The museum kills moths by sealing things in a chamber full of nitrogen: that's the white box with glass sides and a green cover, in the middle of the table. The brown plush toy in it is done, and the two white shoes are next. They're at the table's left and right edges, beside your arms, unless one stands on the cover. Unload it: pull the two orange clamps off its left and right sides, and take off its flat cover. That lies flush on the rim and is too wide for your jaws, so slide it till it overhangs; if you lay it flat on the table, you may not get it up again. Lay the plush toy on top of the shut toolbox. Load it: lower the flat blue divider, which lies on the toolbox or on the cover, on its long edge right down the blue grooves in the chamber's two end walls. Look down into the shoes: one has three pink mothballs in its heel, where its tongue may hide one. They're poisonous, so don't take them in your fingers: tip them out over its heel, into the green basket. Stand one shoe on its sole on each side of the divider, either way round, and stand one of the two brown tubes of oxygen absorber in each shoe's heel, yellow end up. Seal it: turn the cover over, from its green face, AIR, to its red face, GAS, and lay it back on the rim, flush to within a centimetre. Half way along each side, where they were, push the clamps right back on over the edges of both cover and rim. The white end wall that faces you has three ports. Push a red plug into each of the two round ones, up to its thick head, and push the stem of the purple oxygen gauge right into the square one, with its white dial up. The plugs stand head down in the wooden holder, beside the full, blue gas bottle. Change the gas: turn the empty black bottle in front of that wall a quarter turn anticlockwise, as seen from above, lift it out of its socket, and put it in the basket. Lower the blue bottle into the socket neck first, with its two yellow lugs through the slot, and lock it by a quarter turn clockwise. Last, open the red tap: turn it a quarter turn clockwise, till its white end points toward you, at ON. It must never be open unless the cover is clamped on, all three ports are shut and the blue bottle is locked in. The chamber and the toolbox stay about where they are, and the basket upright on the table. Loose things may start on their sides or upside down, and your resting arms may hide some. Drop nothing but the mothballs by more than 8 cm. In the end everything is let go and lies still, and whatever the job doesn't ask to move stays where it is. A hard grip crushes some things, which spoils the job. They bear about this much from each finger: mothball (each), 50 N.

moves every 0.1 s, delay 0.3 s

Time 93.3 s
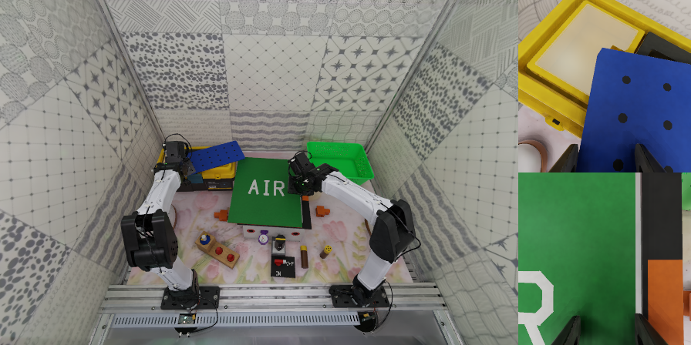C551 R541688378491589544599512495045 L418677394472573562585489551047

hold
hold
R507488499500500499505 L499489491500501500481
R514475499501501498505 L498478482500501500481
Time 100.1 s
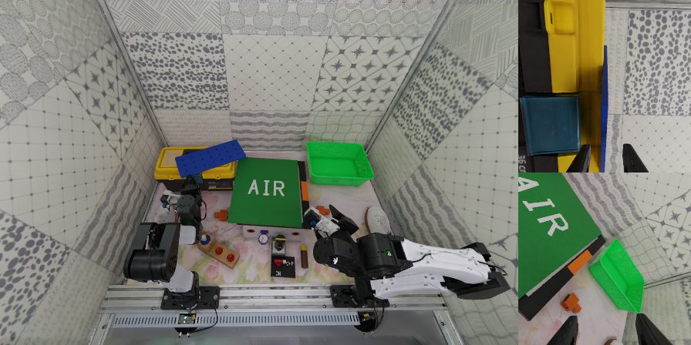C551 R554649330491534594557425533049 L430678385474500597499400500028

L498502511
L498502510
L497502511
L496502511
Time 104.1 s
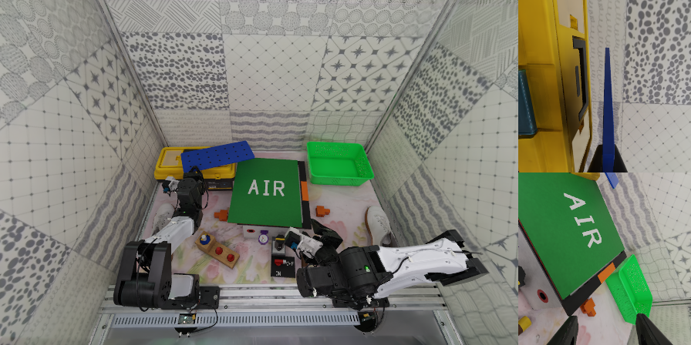C551 R540652318480540589543421545049 L440666387486512598502401512005

R501502500 L539483477495513502496
L531478481498510501496
L531478481498510501496
L532481479497510501496
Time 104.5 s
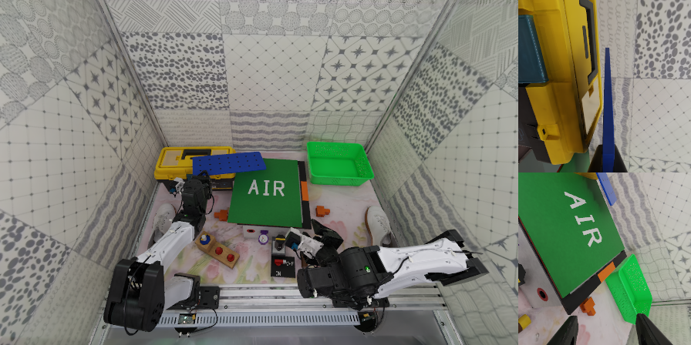C551 R540652318480540589542421545049 L449666382496519598506402520005

L538481475496512501496
L527480480498508501496
L525479480498507500496
L526481479497507500496
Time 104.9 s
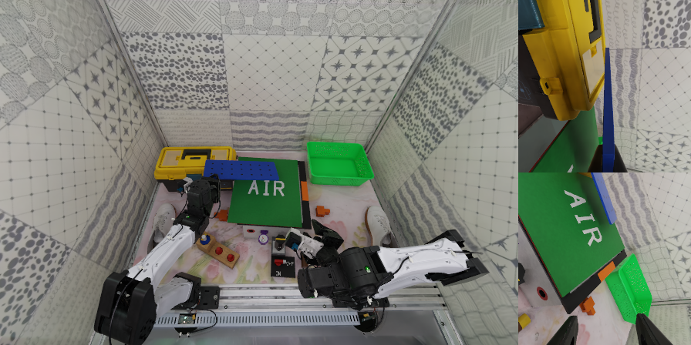C551 R541652318480540589542421545049 L461665377509527596510404526005

L533480475496509500496
L525480480498507499496
L523480481497506499496
L524481480496506499496
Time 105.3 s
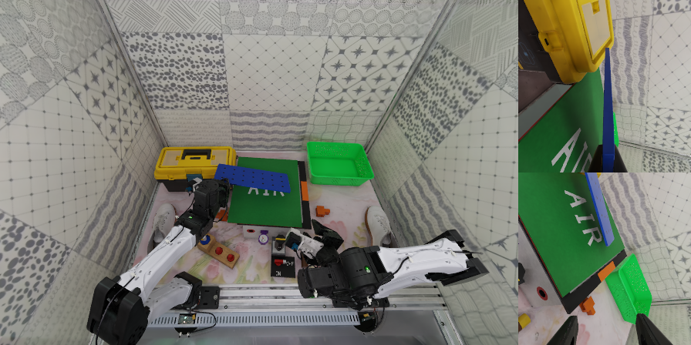C551 R541652318480540589542421545049 L475664370522535591518407532005

L531480476495508499496
L525482481497507498496
L523487482496506499496
L525490481494506500496
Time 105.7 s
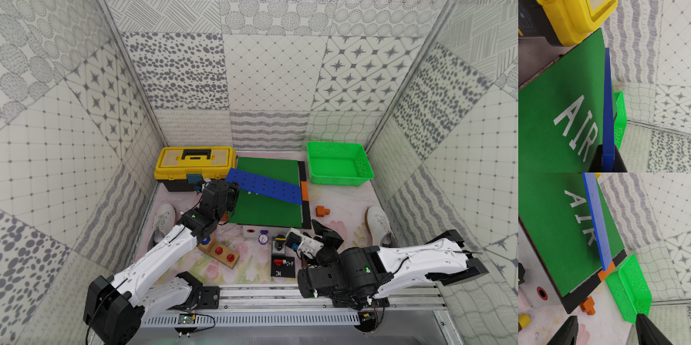C551 R541652318480540589542421545049 L483662364530541586523409535005

L533488478493509500496
L527485482496507499496
L524486482495506499496
L527487480494507499496
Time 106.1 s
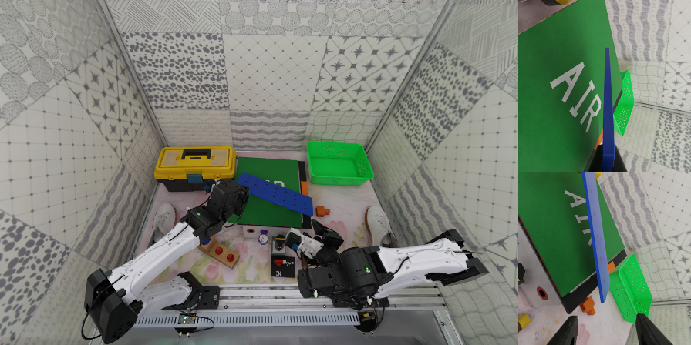C551 R541652318480540589542421545049 L495660357540549578530413539005

L533486478493509499496
L526487481495508498496
L521489483495506498496
L518490484496505498496
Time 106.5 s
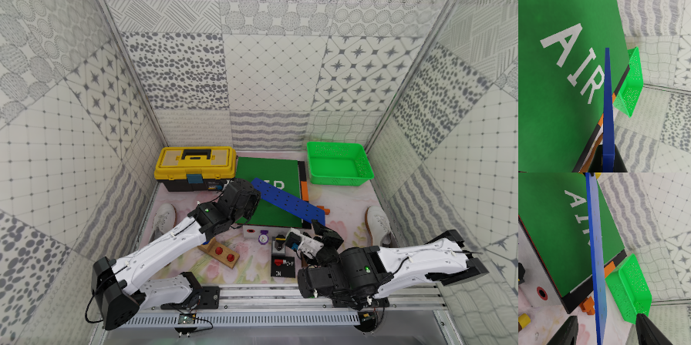C551 R541652318480540589542421545049 L505659352546555570536417542005

L519488485496505498496
L517487487497505497496
L513487490498504497496
L510487491498503497496
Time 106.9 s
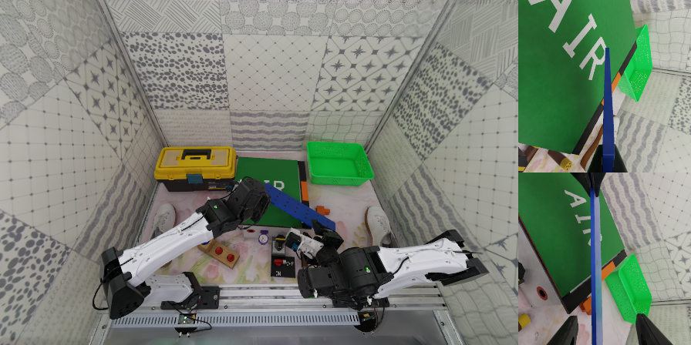C551 R541652318480540589542421545049 L512659347550560563540420544005

L509488491499503497496
L509487492499502497496
L509488492499502497496
L509487492499502497496
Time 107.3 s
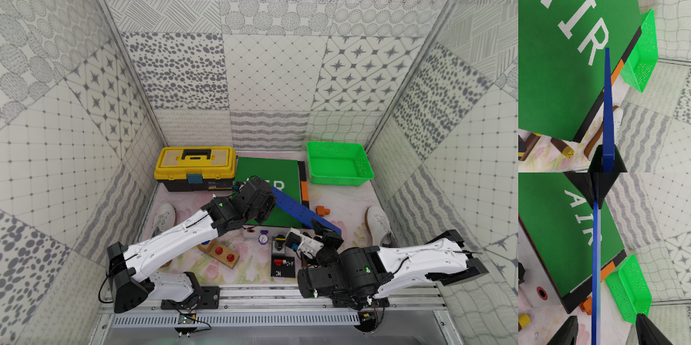C551 R541652318480540589542421545049 L515658345552562559543422545005

L507487493500502497496
L504488495500501497496
L502488497501500496496
L502488497501500496496
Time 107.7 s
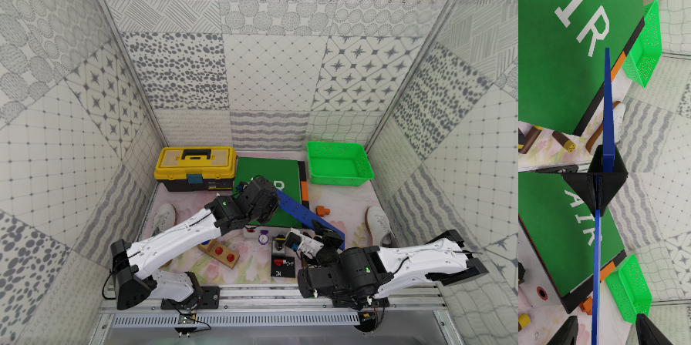C551 R541652318480540589542421545049 L518658344553564556545423546005

L501488497501500496496
L501488498501500496496
L501488498501500496496
L501489498502500497496
L500491498
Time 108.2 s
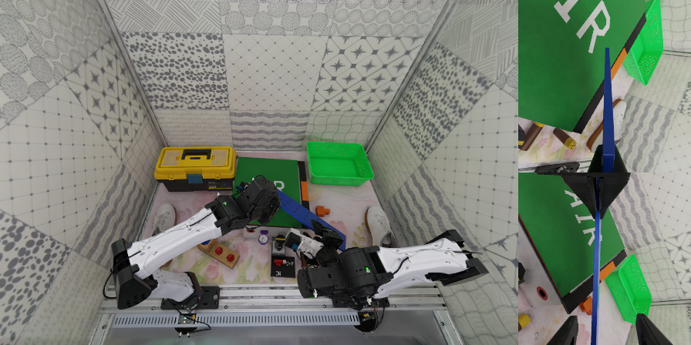C551 R540652318481540589542421545049 L519658343554564555545423546005

L499493499
L498494501
L498495501
L499497502
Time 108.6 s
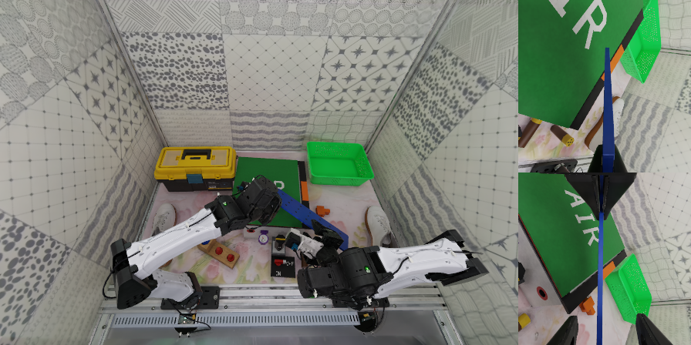C551 R540652318481540589542421545049 L519656342555563555543422545005

L499499502
L500499502
L500500502
L500500502
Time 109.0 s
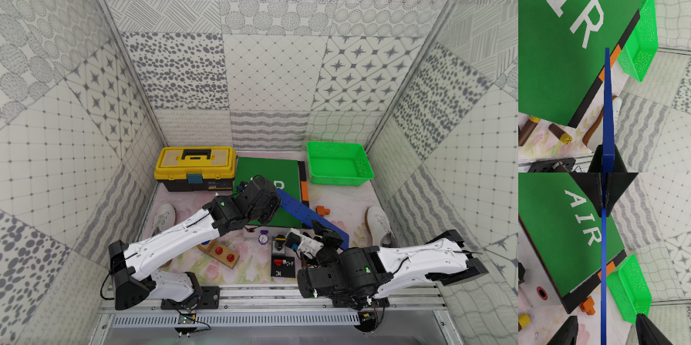C551 R540652318481540589542421545049 L519655342556562555543421545005

hold
hold
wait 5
R498501502
R496502503
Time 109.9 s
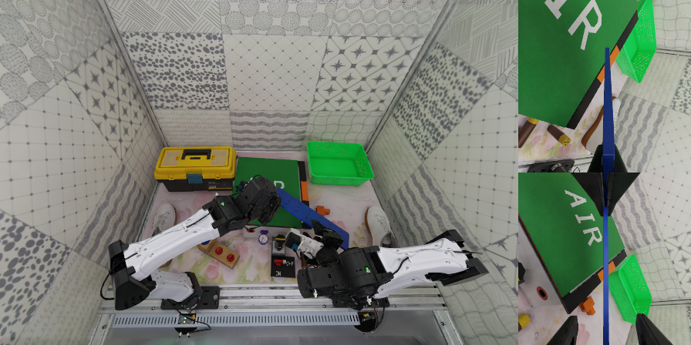C551 R540652318481540589542421545049 L519655343556561556542421544005

R496502504
R496502505
R497503507
R498504509
R499503509
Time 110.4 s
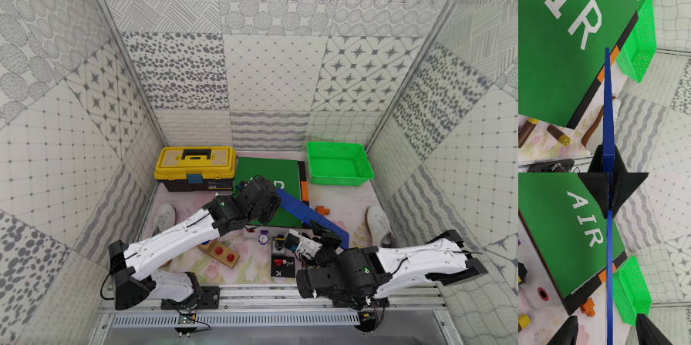C551 R539653318480540589540420545049 L519655343556561556542421544005

R499501509499500504500
R499499509499500505500
R498499510499500504500
R497499510500500504500
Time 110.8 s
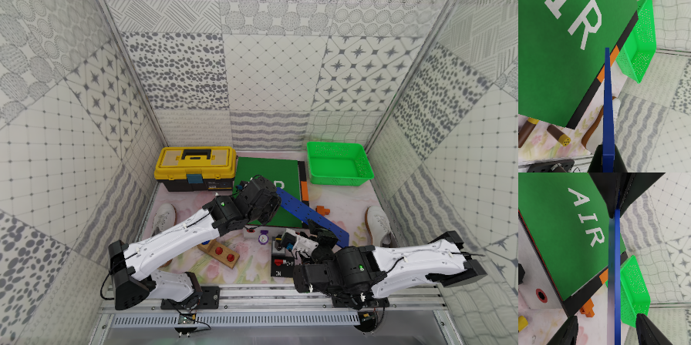C551 R539655320481540590538419545049 L519655343556561556542421544005

R497499509500500504500
R497499509500500504500
R498497510499500505500
R498497510499501505500
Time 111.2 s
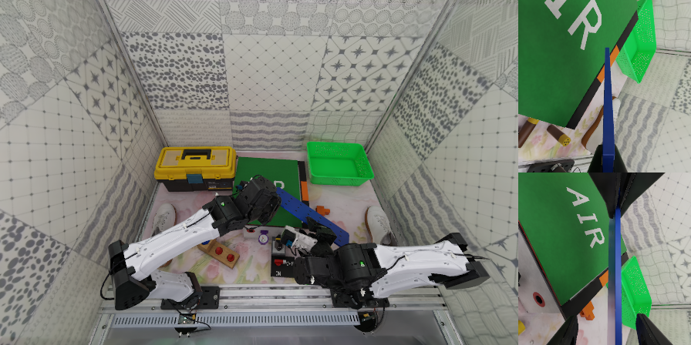C551 R538657323481540590539419545049 L519655343556561556542421544005

R499498509499501504500
R500499509499501504500
R501499507500501504500
R501497505500501504500
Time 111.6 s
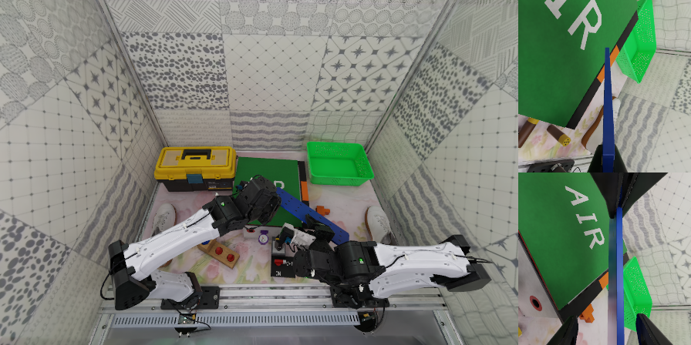C551 R538657325481540590539419545049 L519655343556561556542421544005

R500495503500501505500
R500494503499501505500
R501495503499501504500
R501495503500501504500
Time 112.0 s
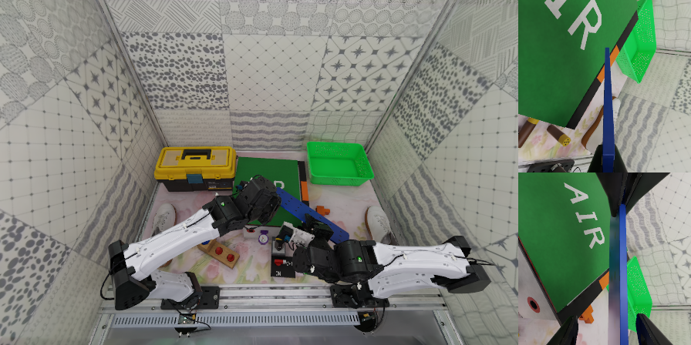C551 R538659326482540590538419544049 L519655343556561556542421544005

R501494502500501504500
R500495501500500504500
R500497501
hold
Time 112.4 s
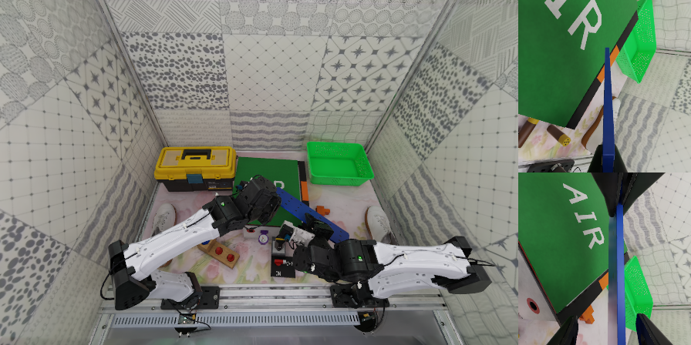C551 R538658327482540590540420544049 L519655343556561556542421544005

hold
hold
R500501500500500499460
R500501500500500499460
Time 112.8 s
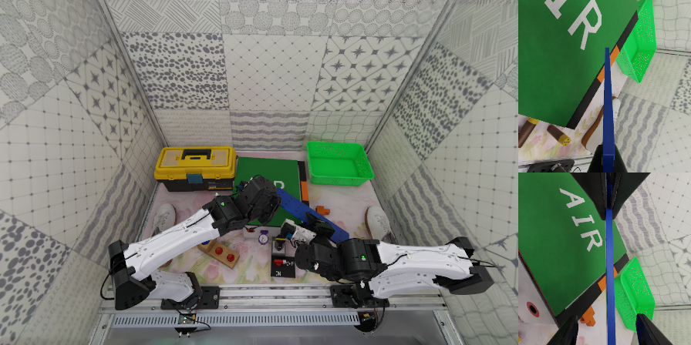C551 R538657327480540590542421544049 L519655343556561556542421544005

R500501500500500499469
R500501500500500499490
hold
hold
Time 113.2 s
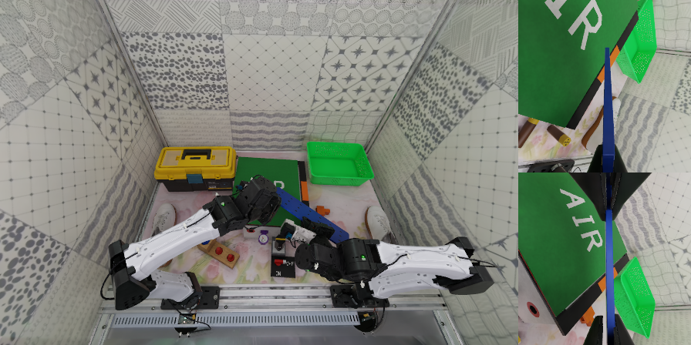C551 R538657327480540590542421544005 L519655343555562556543421545005

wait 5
L500499500500500499540
L500499500500500499540
L499500499500500500533
R501498501 L497505497498500503507
R501497501 L496507497498500504500
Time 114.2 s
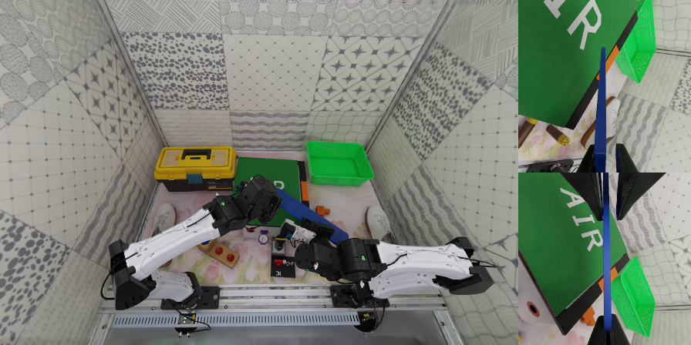C551 R538658327481541589542421545005 L520654343556560557541420544030

R501497501 L495506497498500504500
R501497501 L496506498498500503500
R501497501 L497504498
R501497501 L498502499
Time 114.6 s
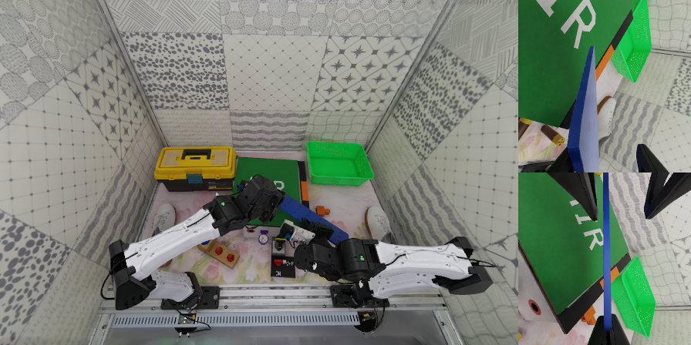C551 R538658327481541589541421546005 L520654343557560557540420544050

R501497501
R501497501 L492491492
R501497500 L484481485
R510498511498506506496 L475479496500501497500
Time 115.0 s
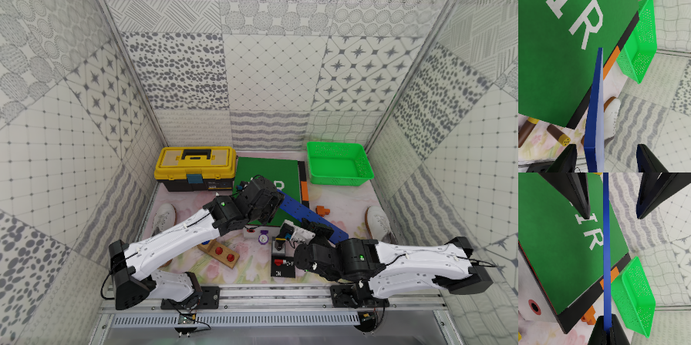C551 R538658327481541589541421546005 L519655343555562556542421545050

R520499522495512511496 L469481510500502494500
R524501527493514514496 L471495525499504493500
R520504523491512515496 L479509531499508494500
R513507518491509515496 L488518529499512493500
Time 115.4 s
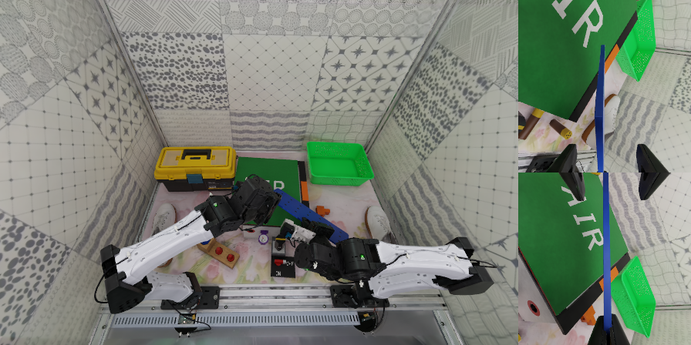C551 R541657330484541590546422543005 L513649342557560557539420546050

R504508511492504511496 L499515517500513494500
R504508511492504512496 L499512517502513493500
R505507512492505513496 L496511520504513492500
R510506517491508515496 L487515527504512491500
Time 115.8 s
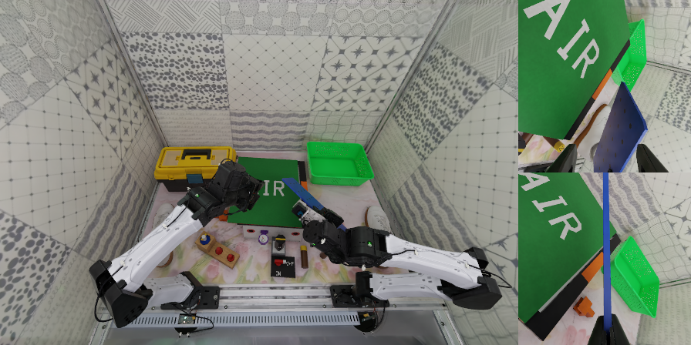C551 R549656338493543590560430539005 L502651353558559556534419549050

R505505512493505512496 L492513521504510493500
R503504512493504513496 L492511516505512492500
R503503513493505515496 L488510515507513491500
R507502517492507517496 L478513519508512490500
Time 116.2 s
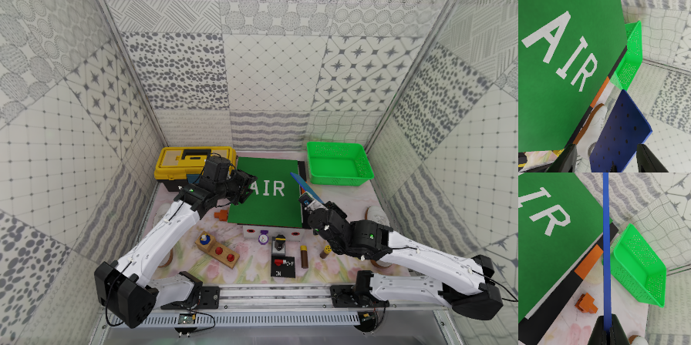C551 R554658343498548588569437536005 L496655361564554554530417547050

R503499513494505515496 L485512515507511493500
R500498513494504515496 L487512509508512493500
R499495516495504517496 L483510506511513492500
R504495521494507518496 L473514507511513491500
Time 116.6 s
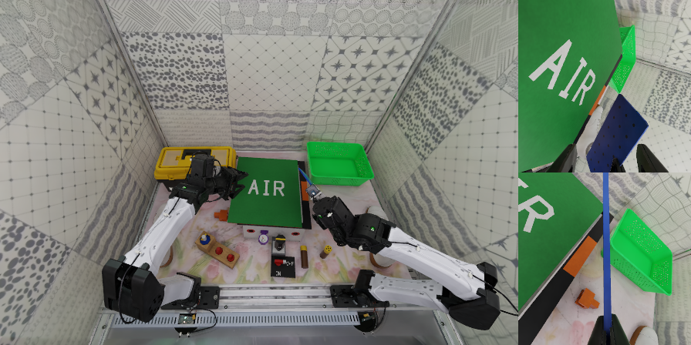C551 R560660348503554584577445532005 L486660369570547553525414544050

R499496516495505515496 L480513506509511493500
R497497516495504516496 L483514500511512493500
R498497517495504517496 L482515495514513492500
R503497522494507518496 L474520493516513491500
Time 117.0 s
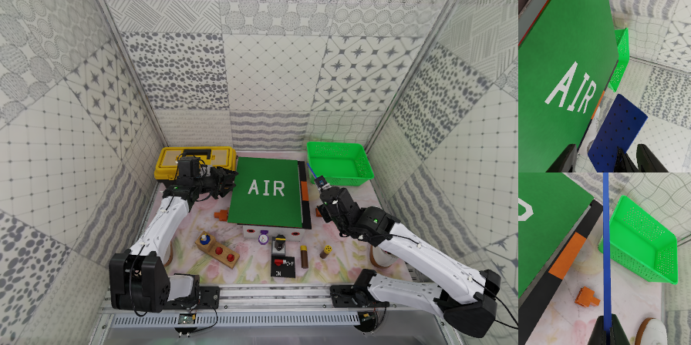C551 R564660352506557582584453527005 L478663372575540552522410538050

R499495517496505515496 L480516496513511493500
R498496518496504516496 L491520490516512494500
R501497520495506518496 L498525486520513494500
R505497523495507518496 L498531483520513493500
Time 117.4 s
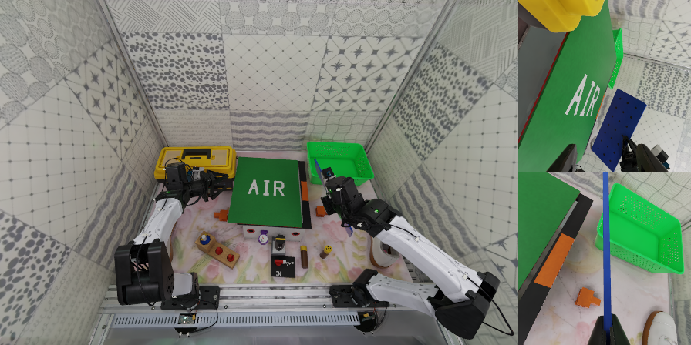C551 R569661358509563578591464519005 L467670373580530552517406529050

R504497523494507518496 L506532488519510494500
R501498520494505517496 L517524492519509496500
R499498518495505516496 L522517494519508497500
R498498515496504515496 L522511495517507498500
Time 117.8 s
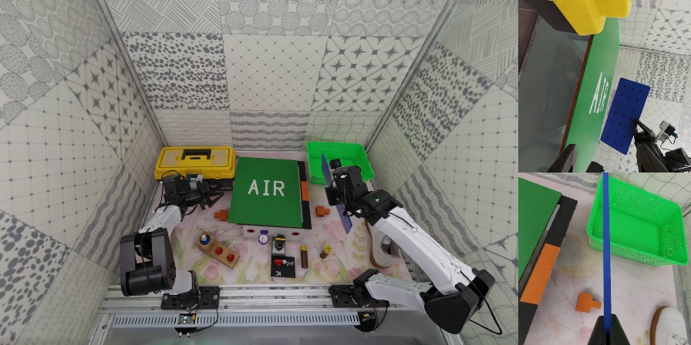C551 R573661364510566574596473512005 L466679370585521549513403519050

R495499511497502513496 L515505496514505498500
R496498511497502513496 L509499496511504499500
R496497512497502512496 L505496496508503499500
R497497513497503512496 L504498495505502499500
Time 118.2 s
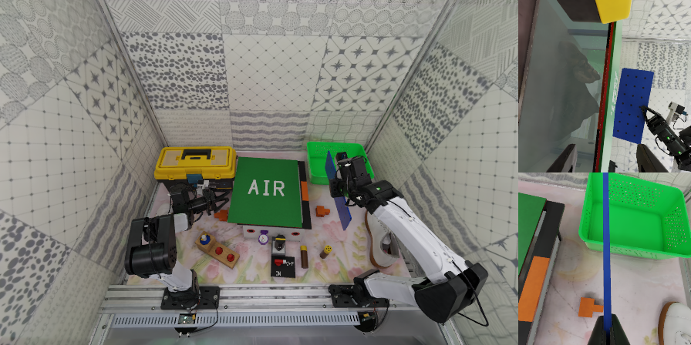C551 R577661369509571570599483504005 L472688369588513546511401506050

R496497512497502511496 L504501493502503499500
R496498511497502511496 L504504492
R496498510497501511496 L504506492
R496498510498502510496 L504505493
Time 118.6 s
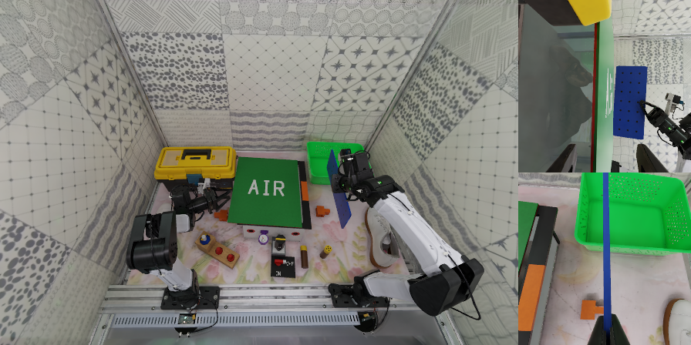C551 R579661371509573568599488500005 L472686370588510547511401500050

R496498510498501510496 L503504495
R493498508499500509496 L502501497
R492497506499499508496
R490497505500498507496
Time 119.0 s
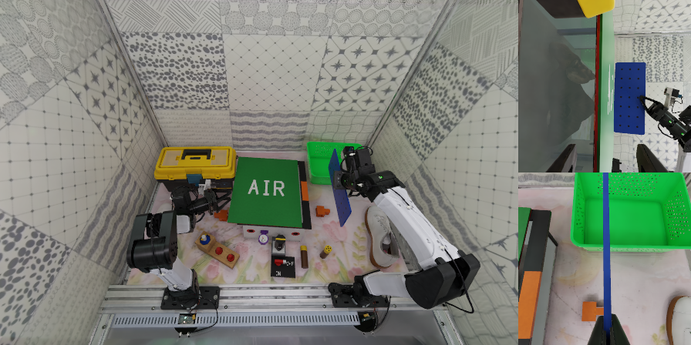C551 R581662374508575565600493495005 L473687368589509545511401500050

R491496505500498507496
R491497505500498507496
R491496505500498506496
R492497504500499505496
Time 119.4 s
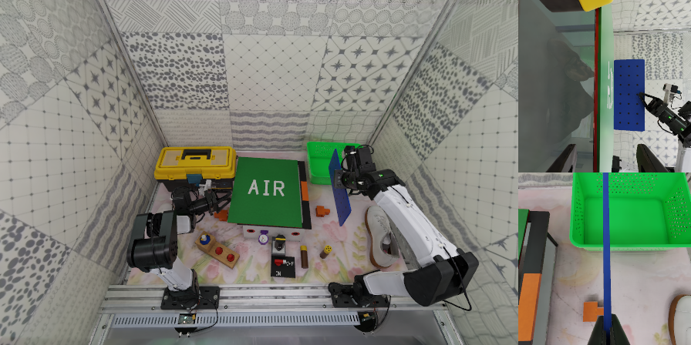C551 R581662374508576565600494495005 L473687368589509544510401499050

R494498503500499504496
R497500501
hold
hold
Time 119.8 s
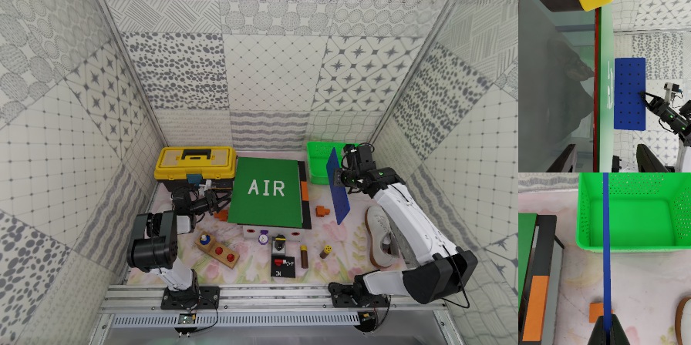C551 R580661375504576565600499496005 L473687368589509544510401499050

hold
hold
L505499505500498500500
L509499510501497500500
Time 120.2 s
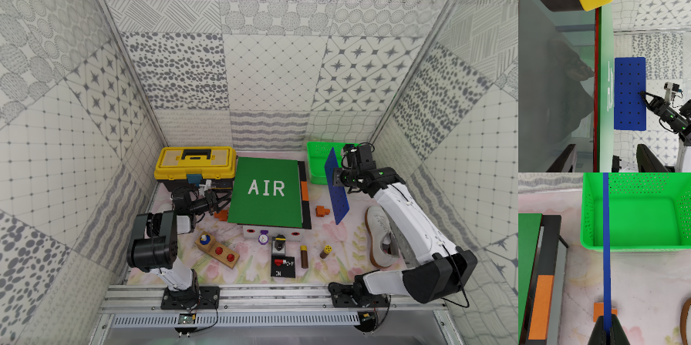C551 R579661375502576565600501496005 L473687368589509544510401499050

L508499510501497500500
L507498512502496500500
L506496513502496500500
L507495513502496500500
L504495511502496501500
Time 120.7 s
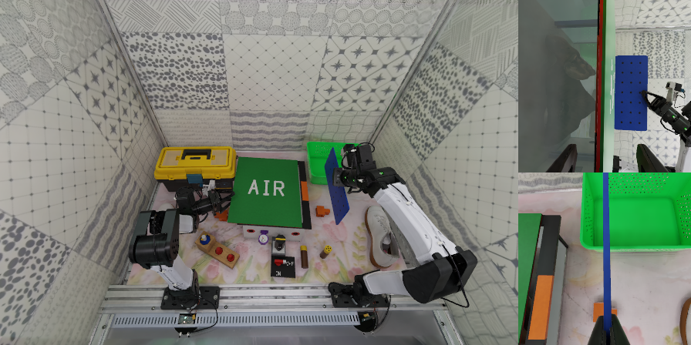C551 R579661375502576565600501496005 L476688368590509543510401501050

L502493511503497501500
L503493511504497501500
L505493511503498500500
L506494512503499500500
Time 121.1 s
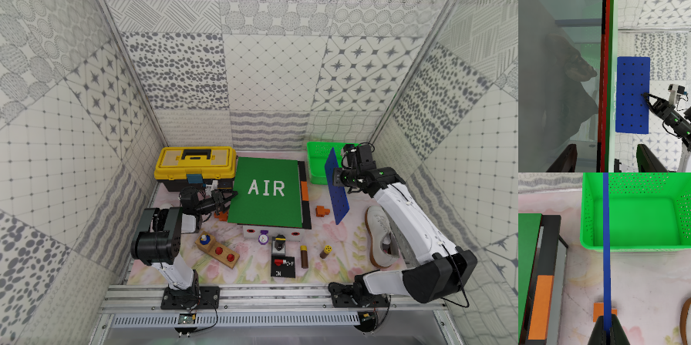C551 R579661375502576565600501496005 L479689369589510543510401502050

L505493512503498500500
L502491512504498500500
L500490511504497500500
L498490511504497500500
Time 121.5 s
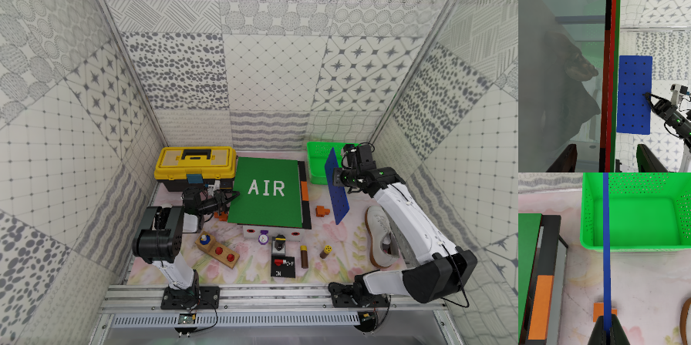C551 R579661375502576565600501496005 L481690369590510542510401503050

L497491510504497500500
L498491510504498500500
L498491510504498500500
L498492508504498500500
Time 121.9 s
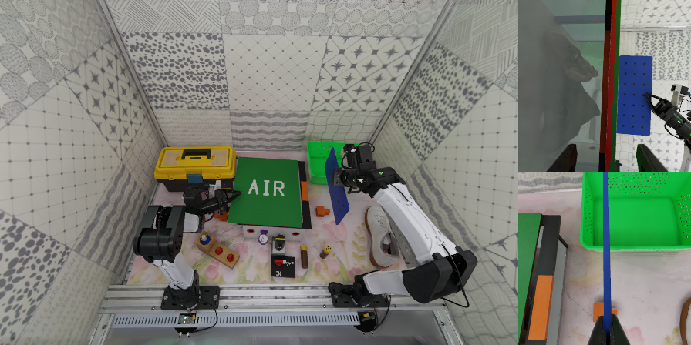C551 R579661375502576565600501496005 L482690369590510543510401503050

L498495505
L499498502
hold
hold
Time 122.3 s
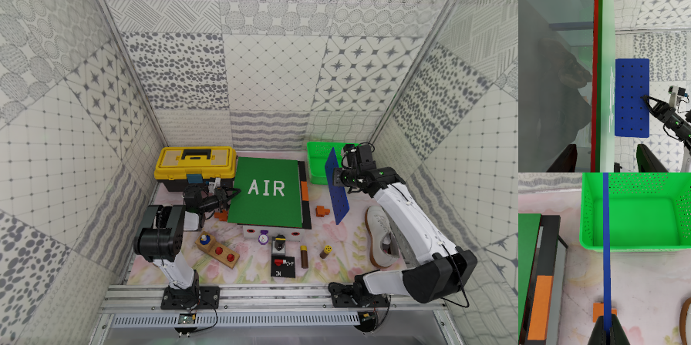C551 R579661375502576565600500496005 L482688372589509544510401499050

L499500500500500500460
L499500500500500500460
L500500500500500500469
L500500500500500500489
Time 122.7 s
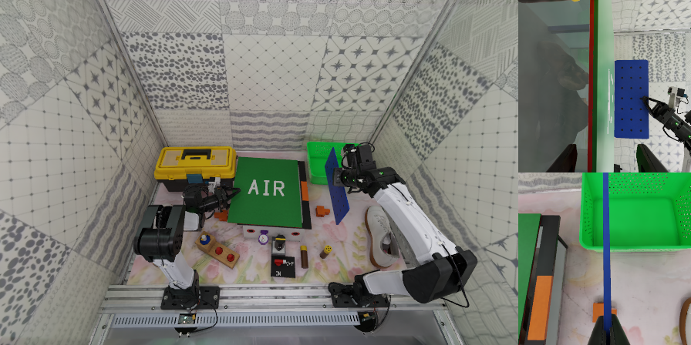C551 R579661375502576565600500496005 L482688372589509545510401499031

L500499499501500501494
L500502499502500502495
L500502499502500502495
L500502499
